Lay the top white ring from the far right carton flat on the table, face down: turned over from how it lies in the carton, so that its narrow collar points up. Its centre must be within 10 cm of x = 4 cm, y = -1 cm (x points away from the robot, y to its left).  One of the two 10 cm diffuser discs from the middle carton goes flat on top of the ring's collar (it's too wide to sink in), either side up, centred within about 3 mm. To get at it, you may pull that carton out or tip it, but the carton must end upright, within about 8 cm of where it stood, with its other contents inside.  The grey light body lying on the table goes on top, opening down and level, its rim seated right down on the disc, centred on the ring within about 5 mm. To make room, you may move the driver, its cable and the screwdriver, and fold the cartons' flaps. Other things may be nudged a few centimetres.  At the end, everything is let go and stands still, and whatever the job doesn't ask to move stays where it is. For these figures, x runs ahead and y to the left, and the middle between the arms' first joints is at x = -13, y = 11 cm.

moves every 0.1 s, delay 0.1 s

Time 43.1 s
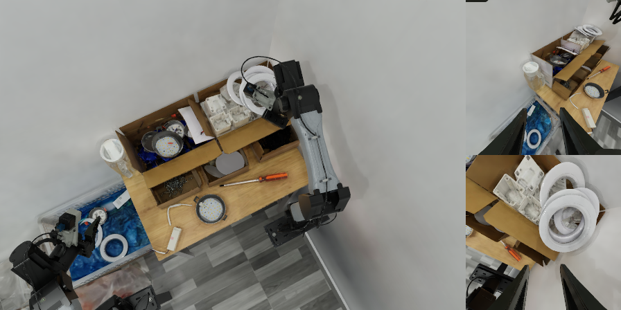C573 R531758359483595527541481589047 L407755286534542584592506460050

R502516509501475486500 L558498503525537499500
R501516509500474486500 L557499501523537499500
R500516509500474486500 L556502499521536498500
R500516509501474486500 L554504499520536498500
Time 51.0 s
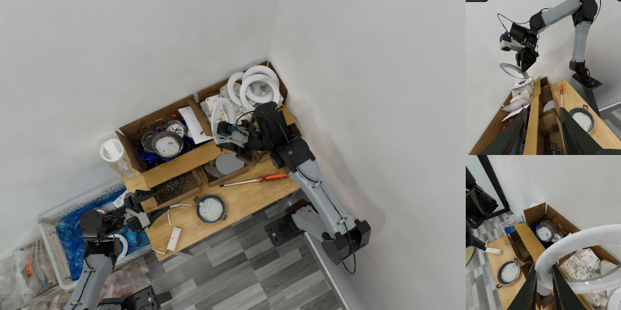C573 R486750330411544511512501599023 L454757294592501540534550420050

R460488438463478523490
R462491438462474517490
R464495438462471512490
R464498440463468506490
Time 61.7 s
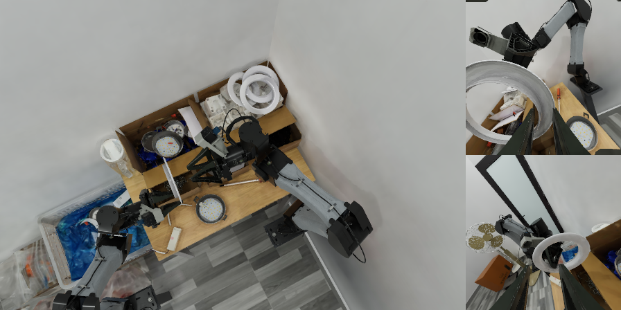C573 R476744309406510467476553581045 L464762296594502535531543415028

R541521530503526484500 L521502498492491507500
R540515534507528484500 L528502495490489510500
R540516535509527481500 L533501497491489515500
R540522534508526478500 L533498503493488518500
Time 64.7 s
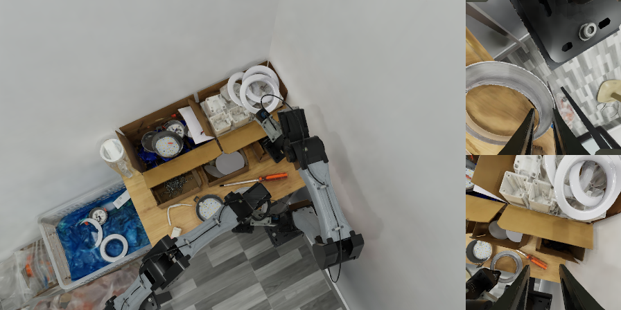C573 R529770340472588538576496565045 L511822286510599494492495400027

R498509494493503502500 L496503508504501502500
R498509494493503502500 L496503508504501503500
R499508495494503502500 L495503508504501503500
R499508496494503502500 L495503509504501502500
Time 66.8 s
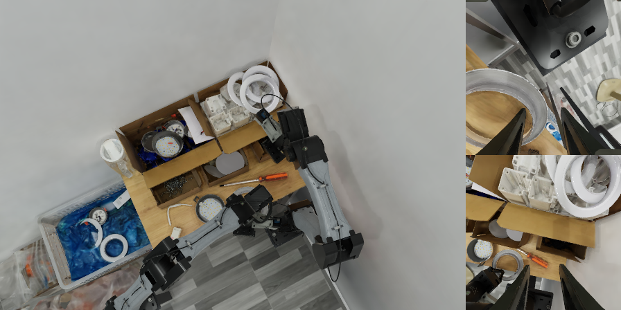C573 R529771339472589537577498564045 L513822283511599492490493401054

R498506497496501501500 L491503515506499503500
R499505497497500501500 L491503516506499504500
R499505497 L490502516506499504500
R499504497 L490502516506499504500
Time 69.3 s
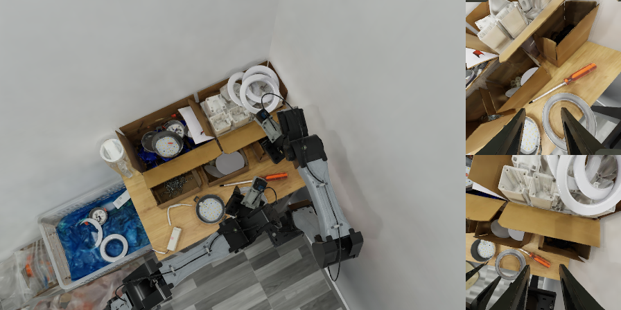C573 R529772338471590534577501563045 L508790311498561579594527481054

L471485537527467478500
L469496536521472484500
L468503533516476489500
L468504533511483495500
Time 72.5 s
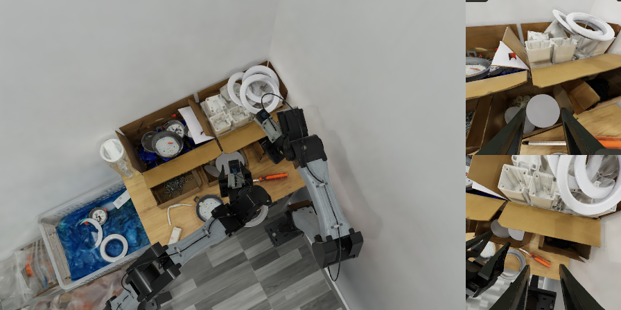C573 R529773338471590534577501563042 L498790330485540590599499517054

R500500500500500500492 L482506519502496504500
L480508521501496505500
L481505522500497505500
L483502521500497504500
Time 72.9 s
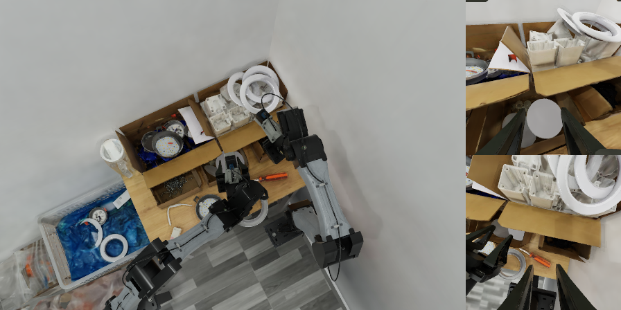C573 R529773338471590534577501563035 L494793335483540590598500518054

L485498520501498503500
L487497519502498503500
L489494515502498503500
L491492511501497504500
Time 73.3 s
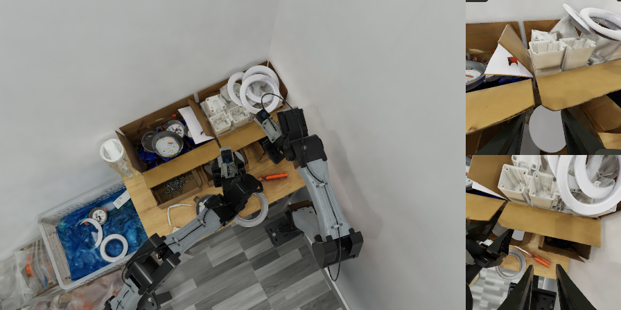C573 R529773338471590534577501563035 L492793339484540590598499518055

L492485510501497504500
L492478510502497503500
L492471511503497502500
L492464511503497501500
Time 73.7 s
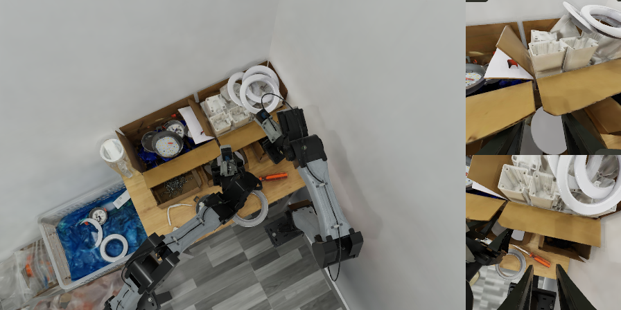C573 R529773338471590534577501563035 L492792340483542589599503517055

L492458512504496500500
L491453514505496499500
L489452516507496498500
L487453519507496498500
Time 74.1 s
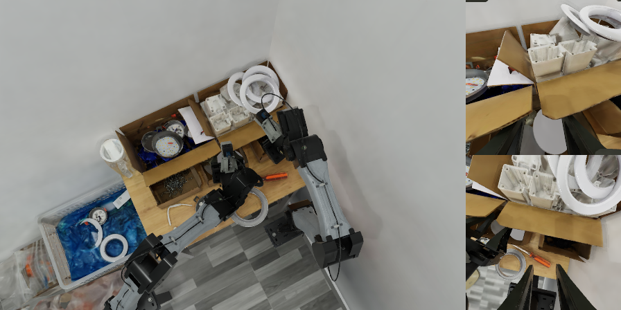C573 R529773338471590534577501563035 L492789341483543588598505517055

L484458521506496498500
L483461523506496498500
L483468523506496499500
L482473523506496500500
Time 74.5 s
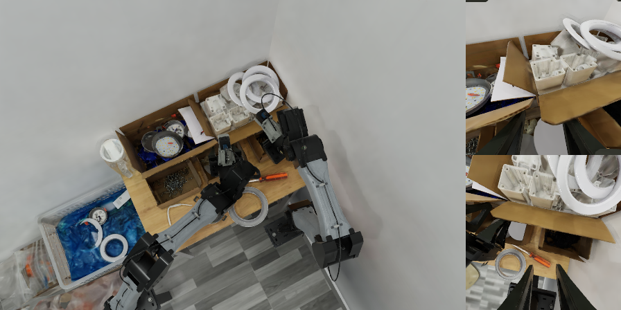C573 R529773338471590534577501563035 L490784346484543589599503517055

L485477519505496500500
L487479516505496500500
L495478499505496500500
L503476484505496501500
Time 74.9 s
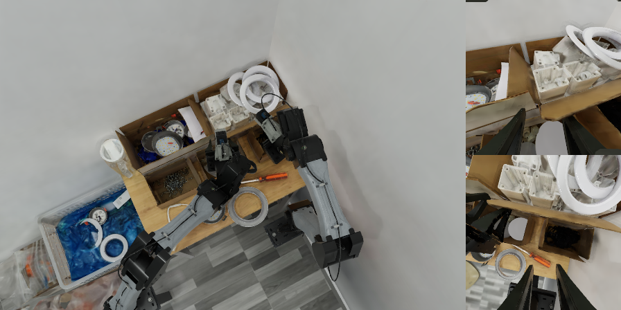C573 R529773338471590534577501563035 L488783348484543589599502516055

L501476485505495501500
R500501500 L497473474502498501500
R499502499 L490466466501500500500
R499502499500501500500 L487462471502500498500
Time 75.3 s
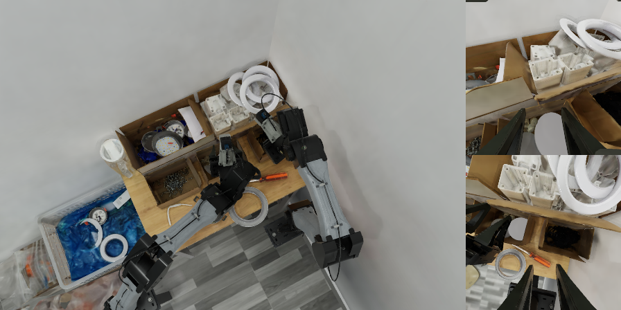C573 R529773338471590534577501563035 L490785341484546587599508514055

R496504498501503499500 L482457474501504497500
R492507497501504499500 L474462473497508498500
R493507498502505499500 L473468476496509499500
R493510498502508498500 L472467478496512498500
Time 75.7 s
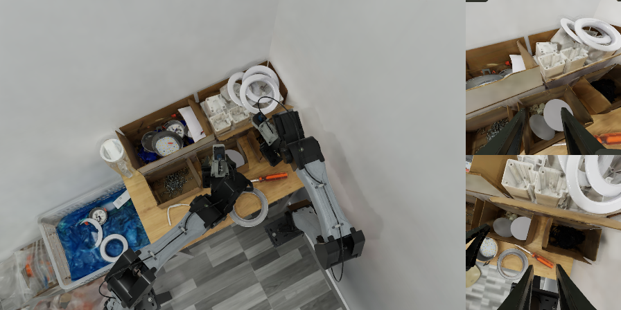C573 R526775336471590532577502564035 L485778331493551586600506505055

R491513496502510497500 L468470478496514499500
R492513496502511497500 L469474479496513500500
R494513497502513496500 L470472477498515500500
R493514498503514496500 L470474475498517499500
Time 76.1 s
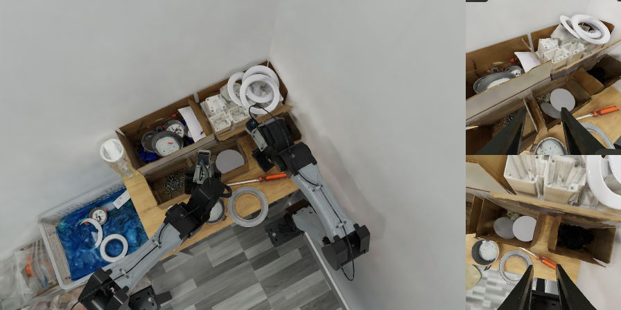C573 R521780333474591533579500561035 L477773324506557582600503491055

R493513499504514497500 L471476477499516500500
R494513499504514497500 L471474477501517499500
R493513500504515497500 L471476475501519499500
R493512500504514497500 L471479476501518500500
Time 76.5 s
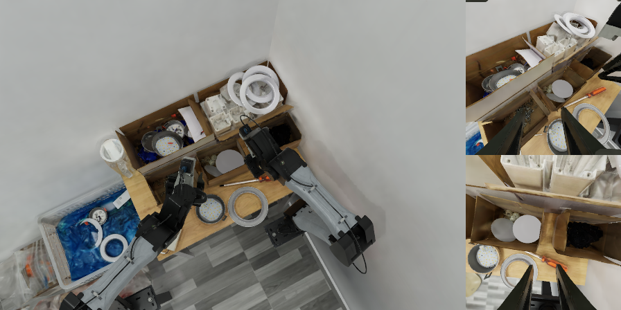C573 R516786330479591536583498555035 L467769316520560577597500475055

R492514500504514497500 L473477476504519499500
R491515500504514497500 L473479474505520498500
R492514501504514497500 L475481475505519499500
R497508504504512498500 L476479474507520498500
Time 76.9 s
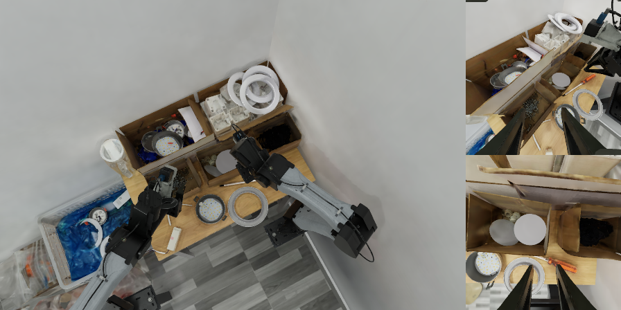C573 R512791327485592537587495549035 L456765308534559573591496460055

R501502506505509499500 L478480474509520498500
R502498507505506499500 L479482475509519498500
R502498506504504499500 L489484481508515499500
R502498506504503499500 L492486483507513499500
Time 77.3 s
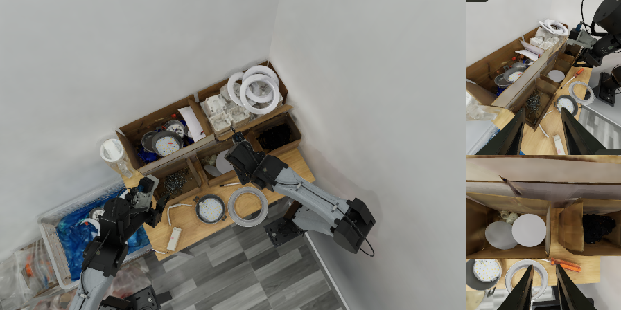C573 R512792328487591538590494544035 L449761302548553570584495446055

R501498506504503499500 L491488485507511500500
R501498505504503499500 L488488486507509500500
R501498505504503499500 L490487487507508500500
R501498505504502499500 L492489489507507500500
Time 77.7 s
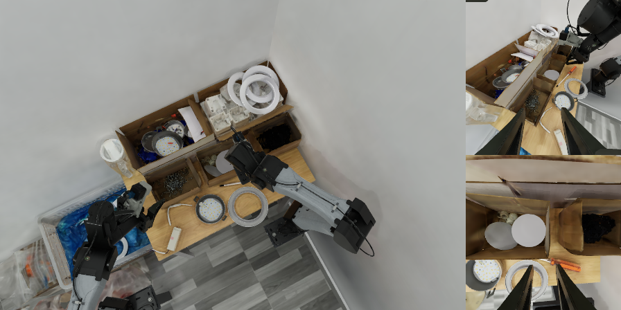C573 R512792328487591539590494544035 L446759298556550566579494438055

R501498505504502499500 L492489490507506500500
R501498505504502499500 L492491491506505501500
R501498505504502499500 L492490491506505501500
R501498505504502499500 L492490491506504501500
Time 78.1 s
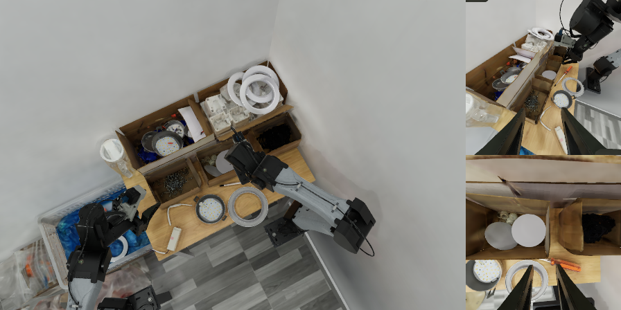C573 R512792328487591539590494544035 L444758296560548564575495434055

R501498505504502499500 L493491493505503501500
R501498505503502499500 L496492495505502501500
R501499503 L497493497504501502500
R501499502 L496494498504500502500
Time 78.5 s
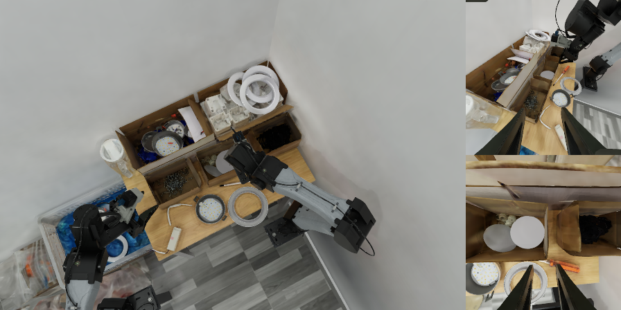C573 R512792329488590541590492542035 L444758295563546563573495431055

L496494498504499502500
L495494499504499502500
L495494499504499502500
L495493499504499502500
L495494499503498502500
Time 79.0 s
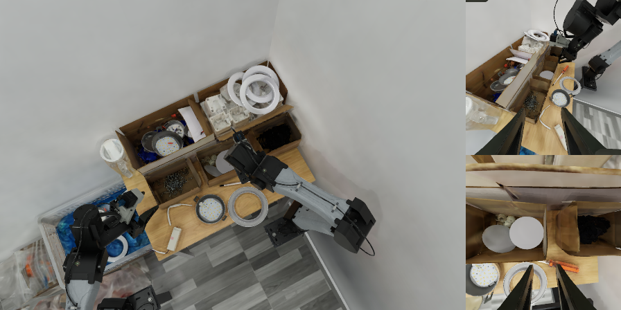C573 R512792329489590542590492542035 L444758295563546562572495431055

L495494499503498502500
L495493499503498502500
L495493499503498502500
L495493500504498502500
L495493500504498502500
L495493500504498502500
L495493500504498502500
L495493500504498502500
L495493500504498502500
L495493500504498502500
L495494500503498502500
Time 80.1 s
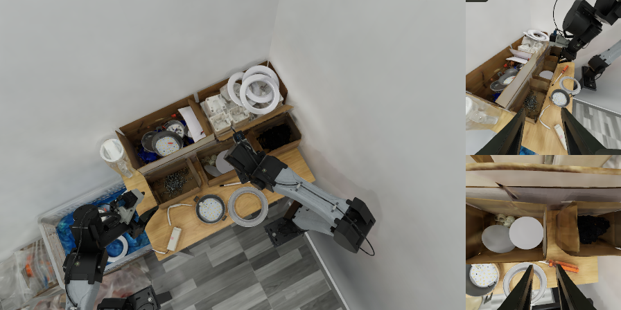C573 R512792329489590542590492542035 L444757294563546563572496431055

L495496501502498501500
L496498501
L497498501
L498498501
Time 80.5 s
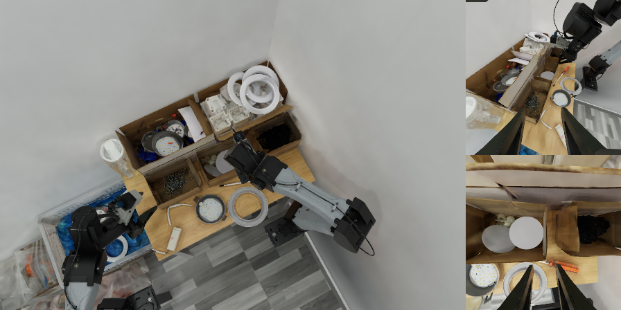C573 R512792329489590542590492542035 L443756294562545564573497431055

L498498501
R496506508500500500492 L498498501
R493513515500500500492 L498498501
R494519517 L498498501
R497523514498498497500 L498498501
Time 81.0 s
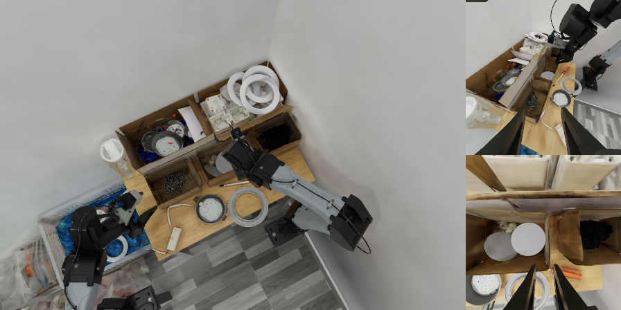C573 R509794334487589544592493539028 L443756294562545564573497431055

R500524509497497497500 L498498501
R500523505497497497500 L498498501
R502521500496497498500
R503519496496496498500
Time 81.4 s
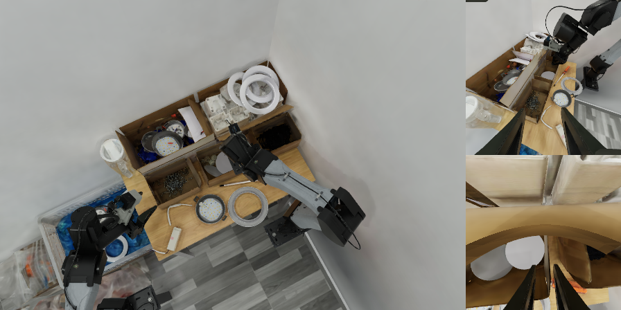C573 R508799338488588545592492539028 L443756294562545564573497432055

R506519490496497498500
R507518486496497498500
R507516487496497498500
R505513489497497499500
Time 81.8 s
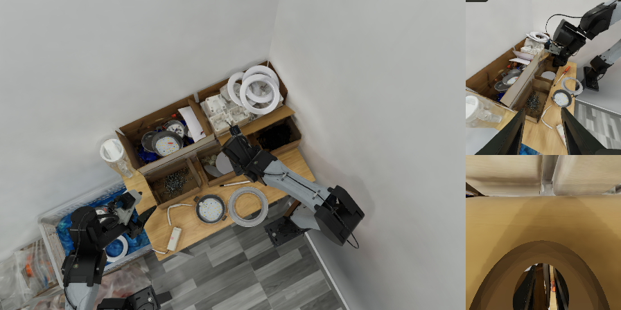C573 R509803337490589544592491539028 L443756294561545565573498432055

R504512490498497500500
R503512491498497500500
R502512492497497500500
R502513493497497499500
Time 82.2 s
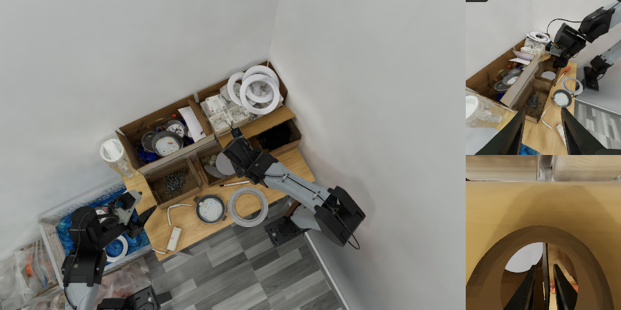C573 R510805337489589544592491539028 L443756294561545565573498432055

R502513493497497499500
R502512492497497499500
R502510492497497499500
R502509492496497498500
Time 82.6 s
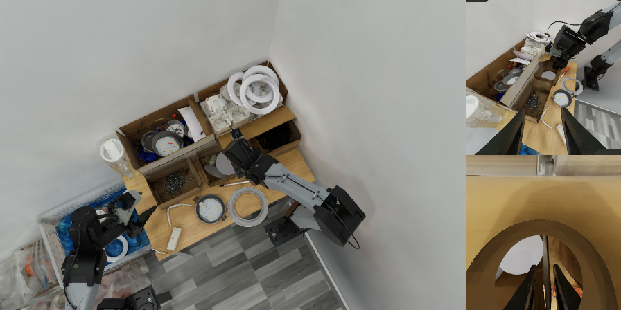C573 R510806337489589545592492539028 L443756294561545565573498432055

R502508493497497498500
R502508493497497499500
R502507493497497499500
R502507493497497499500
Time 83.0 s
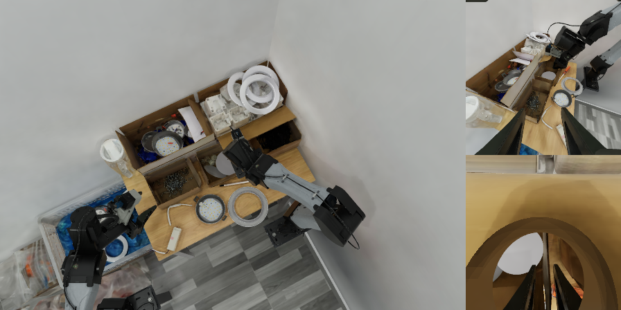C573 R510806337489589545592492539028 L443756295561545565573498432055

R502507493497497499500
R501507493497497499500
R502507493497497499500
R501506494497498499500
R501505494497498499500
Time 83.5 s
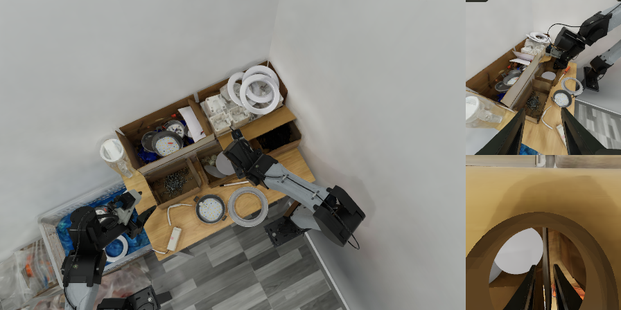C573 R510807336489589544592492539028 L443756295561545565573498432055

R500505495497498499500
R500505495497498499500
R500505495497497499500
R500504495498497499500
R500504495498498499500
R500504495498498499500
R500504495498498499500
R501504495498498499500
R500504495498497499500
R501504495498498499500
R501504495498498499500
R501504495498498499500
R501504495498498499500
R501504495498498499480
R500504496498498500480
R500502497498498500493
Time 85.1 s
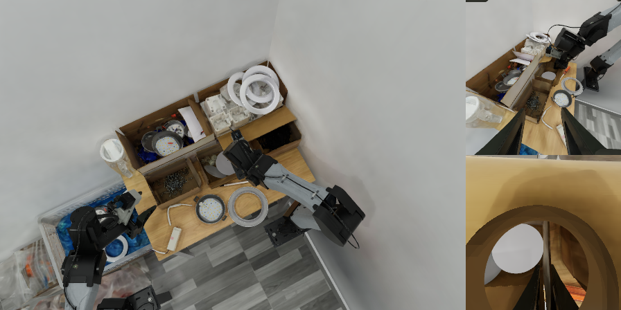C573 R511808335489590543591491540005 L443756295561545565573498432055

R500501498
hold
hold
R500503500
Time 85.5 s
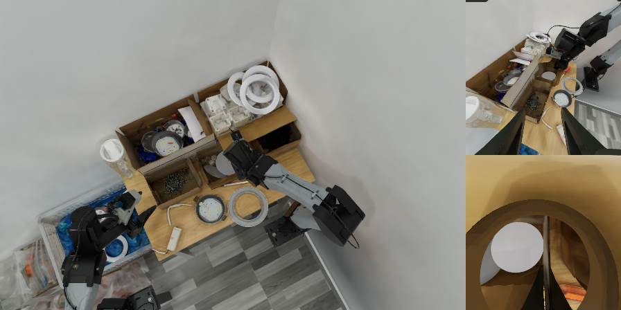C573 R511808335489590543591491541006 L443756295561545565573498432055

R500506501
R500508501
R499509503
R500507503
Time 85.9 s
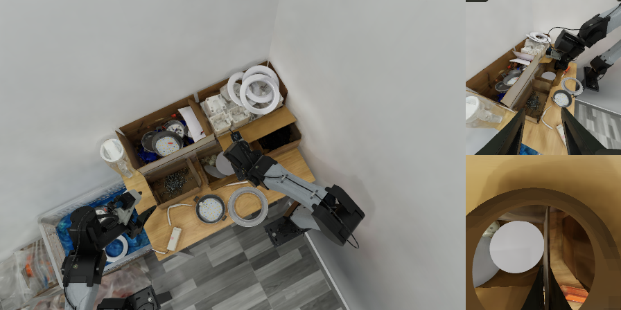C573 R510810335489590542590492542006 L443756295561545565573498432055

R500504502
R500502502
R500501502
R500501502
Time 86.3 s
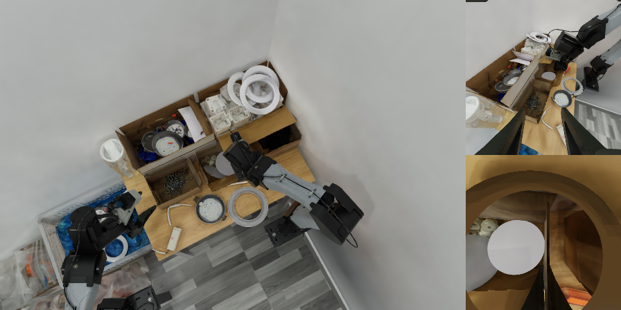C573 R510810335489590541590492543006 L443756295561545565573498432055

R500501502
R500501502
R500501502
R500501502
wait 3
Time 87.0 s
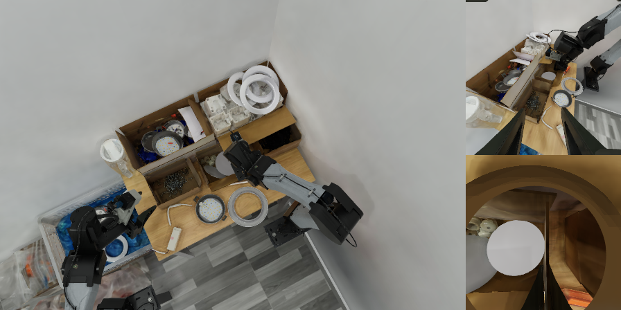C573 R510811335488590541590492542006 L443756295561545565573498432055

hold
R500499501501501500495
R500499501501501500495
hold
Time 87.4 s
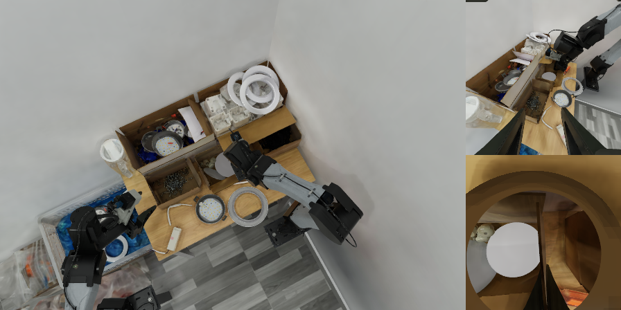C573 R510811335488590541590493542002 L443756295561545565573498432055

hold
hold
R502500501501500499508
R502500501
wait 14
R501499501500501499490 L500500500500500500475
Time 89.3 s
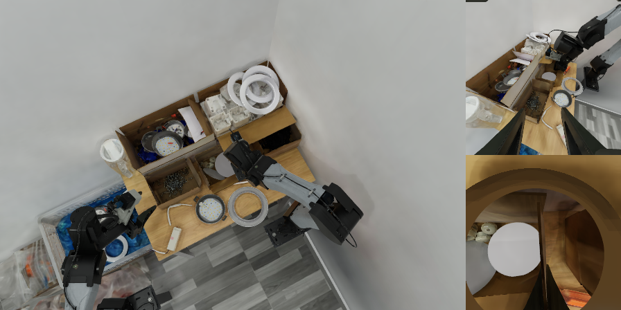C573 R510811335488590541590493542002 L443756295561545565573498432055

L500501500500500500475
L500500500500500500488
hold
hold
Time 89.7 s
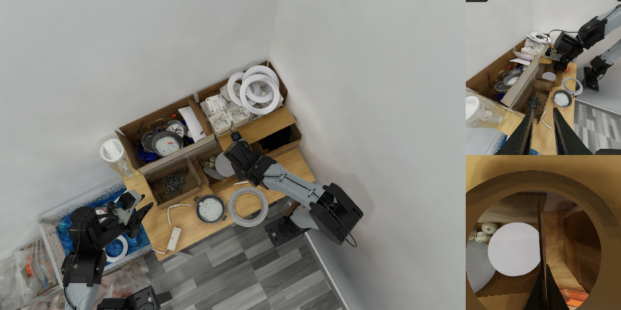C573 R510811335488590542590492542002 L443756295561545565573498432031

hold
R500493500498501502499
R501487500496502504499
R501482496494502506499
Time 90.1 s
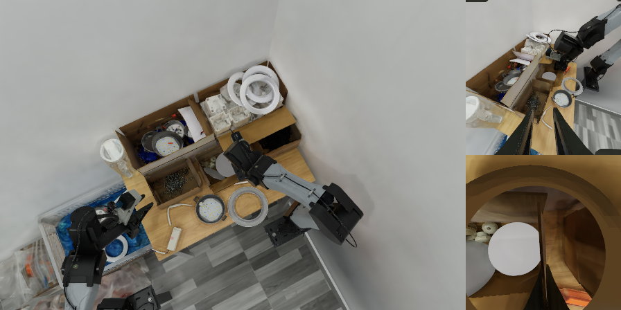C573 R512810335491591540591491540002 L443756295561545565573498432031

R499479493492502507499
R496479486490501508499
R494479483489501509499
R494480478489501509499
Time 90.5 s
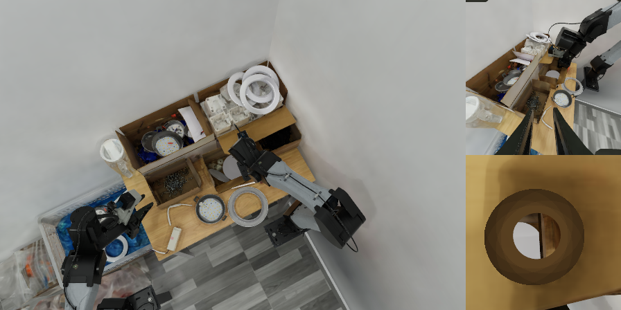C573 R518807331496595531592491538002 L443756295561545565573498432031

R493482476490501509499
R493480474491500509499
R492478473492499508499
R489471472493495509499 L501501500
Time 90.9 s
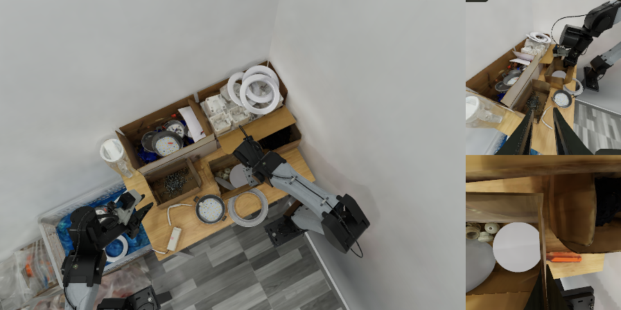C573 R523804322501598520592491537002 L443756295561545565573498432031

R487466472495493509499
R480460473496489510499 L505504504498501501500
R475458472496486510499 L510508509496502502500
R469463475495484510499 L518515518492503503500
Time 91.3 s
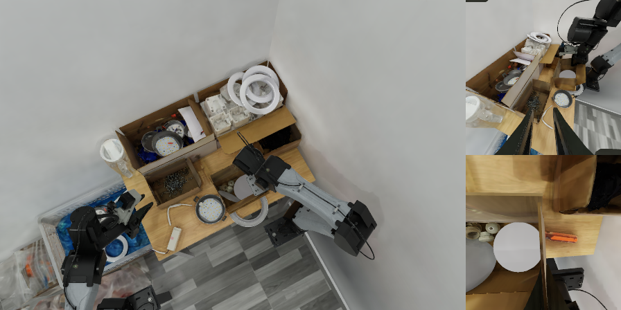C573 R524794313502599516587490549002 L443756296561546564573498432031

R467470475494483509499 L526523523488505503500
R471478479494486508499 L523522520489504503500
R478486484494491508499 L523522520488504503500
R483490489495495508499 L525520522488504504500
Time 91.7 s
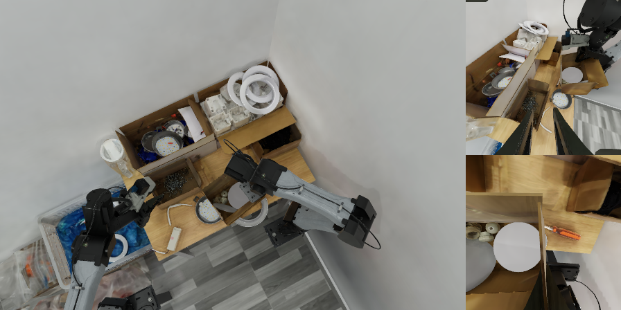C573 R519789309499599514579492560002 L450763302563555555569493428031

R486491491495497508499 L529523526487505504500
R486491492495497508499 L521519517490503503500
R486491492495497508499 L521519517490503502500
R486491492496497508499 L525519519489503503500
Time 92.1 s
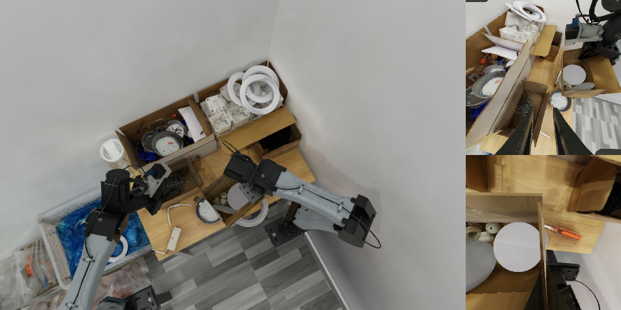C573 R519789309499599514579492561002 L457768309563564545566487426031

R486491492496498508499 L530523524488505503500
R486491492496498508499 L532530522487504503500
R486491492496498508499 L531529520488504503500
R486491492495498508499 L526524514491503502500
